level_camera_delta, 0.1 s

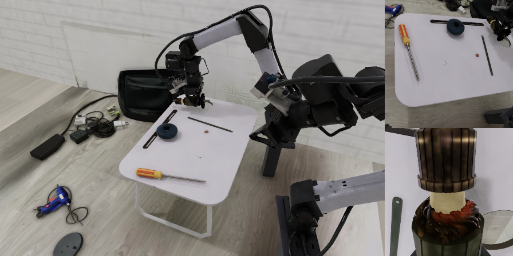R 17 626 992, 11 99 -3, 20 1 98, 43. L 168 389 524, -57 59 57, 53 -27 80, 90. Camera 679, 0 61 79, 100 0 0

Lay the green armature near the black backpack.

R511524496499501496457 L500500500500500500501
